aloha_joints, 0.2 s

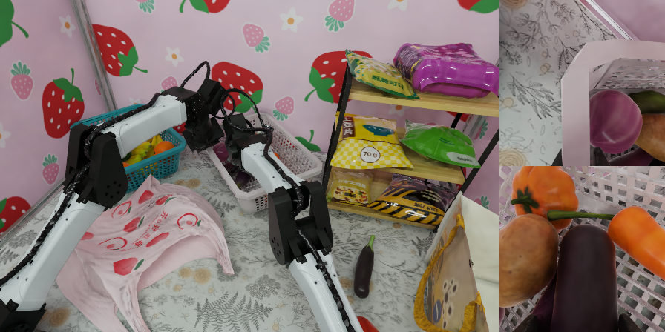R joints 33 162 154 -41 22 48, 595 14 40, 71 2 -70, -27 -91 -31, 59. L joints -20 148 146 -59 -19 -58, 584 148 95, 53 14 -83, 60 -76 26, 18. Camera -106 -143 615, 75 18 -63, 23 -97 0
[-0.354, 2.589, 2.550, -1.031, -0.324, -1.008, 0.19, 0.579, 2.835, 2.688, -0.711, 0.384, 0.842, 0.65]

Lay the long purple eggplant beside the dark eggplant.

[-0.354, 2.589, 2.550, -1.031, -0.324, -1.008, 0.14, 0.569, 2.867, 2.739, -0.767, 0.367, 0.817, 0.65]
